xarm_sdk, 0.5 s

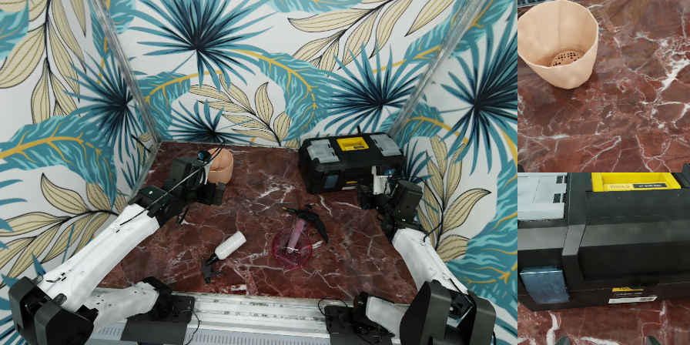R 378 -345 192, 89 11 -44, 13 -99 1, 46. L 315 185 232, 72 -18 -66, -24 -97 1, 94. Camera -101 20 817, 64 1 -77, 6 -100 3
right.set_servo_cartesian([378.0, -345.4, 191.6, 178.4, -64.0, 8.8])
right.set_gripper_position(413)
left.set_servo_cartesian([314.6, 185.1, 232.2, 178.8, -48.4, -12.7])
left.set_gripper_position(842)

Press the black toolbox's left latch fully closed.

right.set_servo_cartesian([324.1, -422.7, 247.6, 181.3, -63.0, 11.9])
right.set_gripper_position(846)
left.set_servo_cartesian([314.7, 185.1, 232.3, 178.8, -48.4, -12.7])
left.set_gripper_position(848)
